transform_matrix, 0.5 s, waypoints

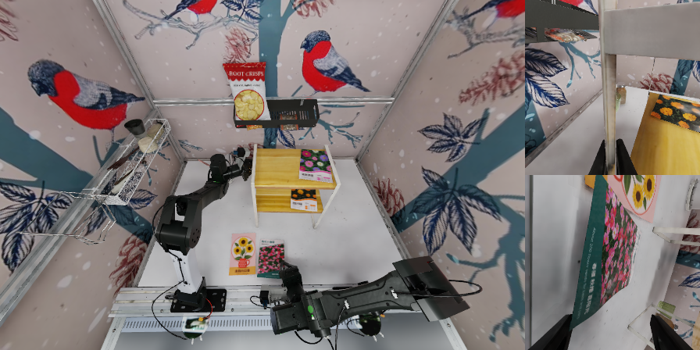R 77 -17 72, 71 24 -66, 65 15 75, 65. L 486 79 244, 40 -92 0, -92 -40 0, 8. Camera -52 63 796, 65 0 -76, -1 -100 0
right matrix: -0.282 0.646 0.709 0.077 0.958 0.151 0.243 -0.017 0.049 0.748 -0.662 0.072; gripper: 0.065
left matrix: 0.003 -0.917 0.400 0.486 0.001 -0.400 -0.917 0.079 1.000 0.003 0.000 0.244; gripper: 0.008

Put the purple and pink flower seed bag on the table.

right matrix: -0.228 0.433 0.872 0.154 0.973 0.118 0.196 -0.084 -0.018 0.893 -0.449 0.227; gripper: 0.066
left matrix: 0.001 -0.917 0.400 0.486 0.000 -0.400 -0.917 0.079 1.000 0.001 0.000 0.244; gripper: 0.003
